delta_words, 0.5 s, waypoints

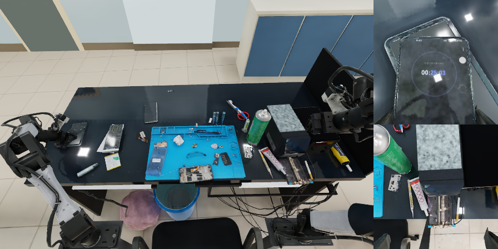R 458 513 406, 1 87 49, 100 -2 2, 92. L -662 806 599, 27 78 57, 92 -4 -38, 74. Camera 821, -2 77 64, 100 2 0

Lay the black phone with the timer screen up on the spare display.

R right 0 L right 60 up 82 away 69 tipaway 4 ccw 4 tipleft 5 close 4
